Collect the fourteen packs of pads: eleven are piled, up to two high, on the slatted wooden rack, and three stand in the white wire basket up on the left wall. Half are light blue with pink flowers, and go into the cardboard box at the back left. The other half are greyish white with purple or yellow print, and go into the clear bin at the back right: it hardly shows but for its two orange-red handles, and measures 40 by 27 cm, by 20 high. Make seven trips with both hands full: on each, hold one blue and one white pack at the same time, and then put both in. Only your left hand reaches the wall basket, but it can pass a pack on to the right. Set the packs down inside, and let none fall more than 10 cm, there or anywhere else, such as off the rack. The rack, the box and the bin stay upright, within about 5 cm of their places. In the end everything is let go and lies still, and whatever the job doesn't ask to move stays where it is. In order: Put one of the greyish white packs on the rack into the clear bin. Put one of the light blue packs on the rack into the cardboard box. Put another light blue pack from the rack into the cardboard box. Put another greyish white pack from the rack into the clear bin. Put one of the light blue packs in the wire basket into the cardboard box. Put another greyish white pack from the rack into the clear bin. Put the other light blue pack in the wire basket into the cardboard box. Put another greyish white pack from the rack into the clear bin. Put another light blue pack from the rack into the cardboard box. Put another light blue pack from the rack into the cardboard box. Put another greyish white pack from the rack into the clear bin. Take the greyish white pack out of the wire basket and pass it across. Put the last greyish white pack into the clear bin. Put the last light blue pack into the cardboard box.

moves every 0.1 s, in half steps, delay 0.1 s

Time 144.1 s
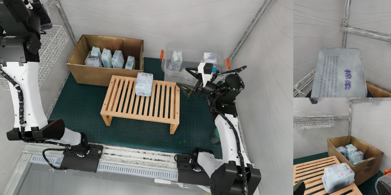C558 R541627358415499553553498585091 L404571390467502594594492534053

R472506471497482510500 L600452460523558509490
R472506469495482511500 L601484468513560508490
R472506469495482511500 L603510472505562509490
R472504469495482511500 L601540472495564509490
R472504471495482511500 L599554469491564509490
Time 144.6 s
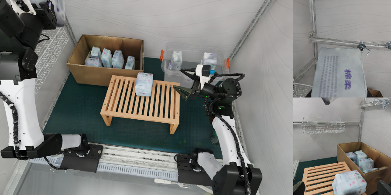C558 R535625353410493542542497591091 L422566381501491600600494498053

R474506475493482509500 L598556465491564509490
R477508479493484509500 L598552463491566509490
R480510485491486509500 L598546461495566507490
R480516489489486508500 L600542460495566505490
R483518494489488508500 L599546458495566505490
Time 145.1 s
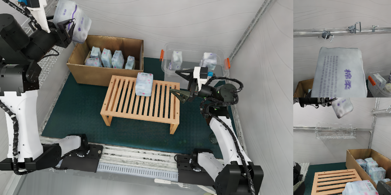C558 R529622347406488531532495595091 L439576374539497592592497460053

R483518494489488508500 L599544457495566507490
R486520498489490506500 L595548455495564507490
R486520498487490506500 L593552453493564509490
R488520500487490506500 L591554454493562509490
R488520500486490504500 L589556454493562511490
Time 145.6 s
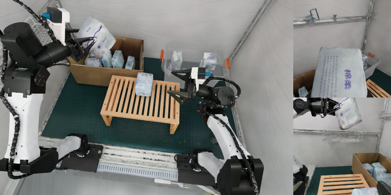C558 R526620345404484523524495597091 L457586366573503569569497427053

R488522502486492504500 L587558454495562511490
R488522502486492504500 L585558454495562511490
R490522503486494504500 L585560454495560511490
R491524507486494504500 L585562458493560511490
R491522507486494504500 L580564463493558511490
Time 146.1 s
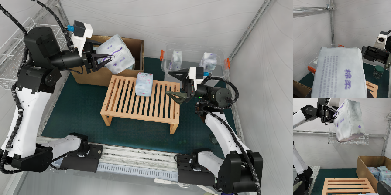C558 R523620344403483518519494598091 L475595355593508535535500406053

R491522507484494502500 L574562464495554511490
R493522507484496502500 L562556465495548511490
R495520507486496502500 L552550467495542511490
R493520507486496502500 L538538469495534509490
R493522509486496502500 L531534472495530507490
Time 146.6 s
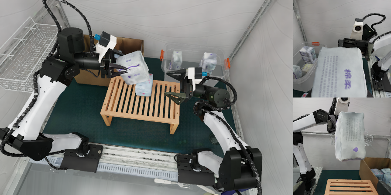C558 R522620343403482514515494599091 L489605351599515504504500400053

R493520509486496502500 L523524475495524507490
R495520509486496502500 L519518475495522505490
R495520509486498502500 L511512480495516505490
R497518508486500502500 L504508485494510503490
R499518510486500502500 L498504488492506503490
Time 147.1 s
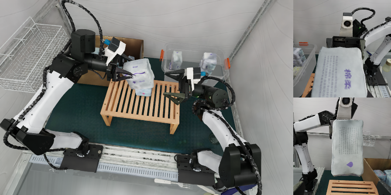C558 R520620343402481511512495599091 L494609348598517492492501400053

R500518512486500502500 L499502490492506503490
R500518512484502502500 L499502490492506503490
R500518512486502500500 L499502490492504503490
R501516510488502500500 L499504492492504503490
R501508508492502501500 L499506494494502503490
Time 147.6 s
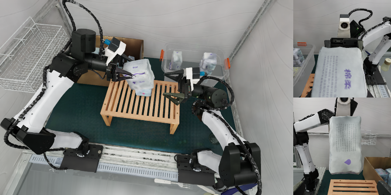C558 R520621343402481511512498599091 L494609347598518490490500400053

R501504504 L499502496
hold
hold
hold
hold
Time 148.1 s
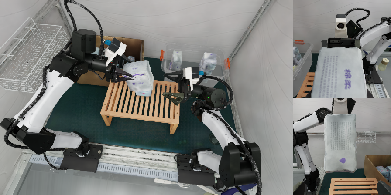C558 R520623344402482512512501599091 L494609346598519489489497401053

hold
hold
hold
R488496500
R476492501
R450484503
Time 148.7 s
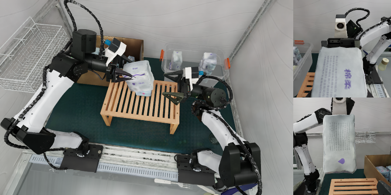C558 R519623344402481512512503599091 L494609346598519489489497401052

R437476508
R447472513506504499500
R454474518508508499500
R460478519506508499500
R460478515508506499500
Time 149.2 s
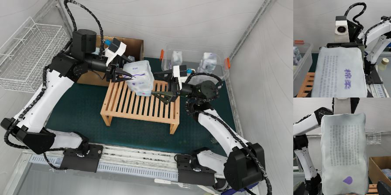C558 R508621343402482511510505599091 L494609346598519489489497401052

R466478517508506499500
R476480513508504501500
R479478511508502501500
R483476506510502501500
R482472504510500501500
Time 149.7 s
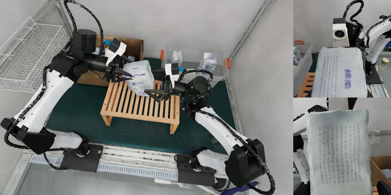C558 R502621346402483514513506599091 L494609346598519489489497401052

R482472500512500502500
R480472503512500502500
R482476502510498503500
R490474501512498502500
R496474499512498502500
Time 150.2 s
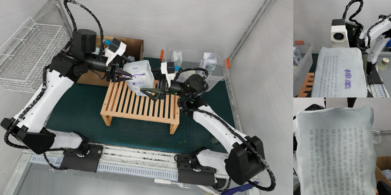C558 R499621347402483514513507599091 L494609346598518489489498401052

R497472496512498502492
R497472494512498502492
R497472494512498502484
R499478494510498503484
R499488496506498501484
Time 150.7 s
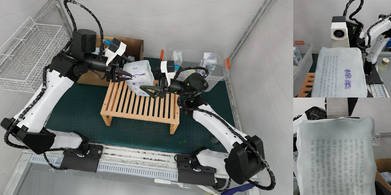C558 R499618347403482514514504599074 L494609346598518489489498401052

R499496496504498499484
R499496496504498499484
R500496498502498500484
R500498498502498500484
R500498498502498500484
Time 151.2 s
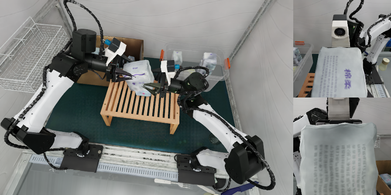C558 R498617347403482514513502599054 L494609346598518489489498401052

R500498498502498500492
R500498498502498500492
R500498498502498500492
hold
hold
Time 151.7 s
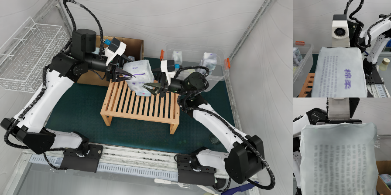C558 R498617347403482513513502599054 L494609347598518489490499401052

hold
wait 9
L500502500498500500531
L500502500498500500531
L500502500498500500520
hold
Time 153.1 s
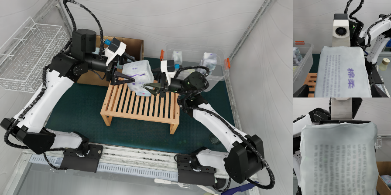C558 R498617346402482511511500599054 L494609346598518489490498401082

R501502504
hold
R512504502 L474498503
R522508501 L446492507
R536510499 L429496513501492504500
R548516494 L425496514505486507500
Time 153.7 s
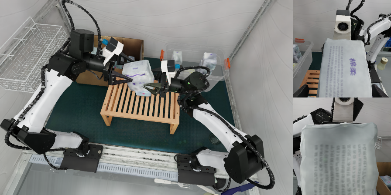C558 R499617346402482511512499599054 L490609348598519491491495400082

R559522492494502499490 L455516512504480516500
R564526494494502497490 L482532515503472522500
R563528504493506495490 L503544520501462526500
R560530512491508493490 L512550527502456528500
R552534523489512491490 L512548541502448530500
